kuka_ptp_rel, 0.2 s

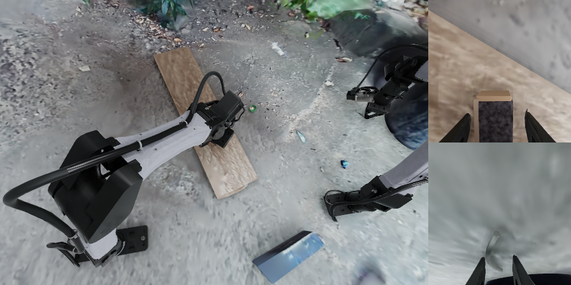R joints -28 126 90 -57 17 -78, 331 -630 14, -16 -23 -96, 78 -63 2, 28. L joints -51 119 86 -37 -2 -7, 301 36 45, 26 -25 -93, -69 -73 1, 58. Camera 60 134 632, 33 -12 -93, -15 -99 8

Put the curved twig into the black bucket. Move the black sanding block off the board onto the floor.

R: PTP_REL {A1 0.12, A2 0.34, A3 0.41, A4 -0.36, A5 0.18, A6 0.10}
R: GRIP(17.3)
L: PTP_REL {A1 0.00, A2 -0.05, A3 -0.25, A4 0.09, A5 0.01, A6 0.00}
L: GRIP(46.9)
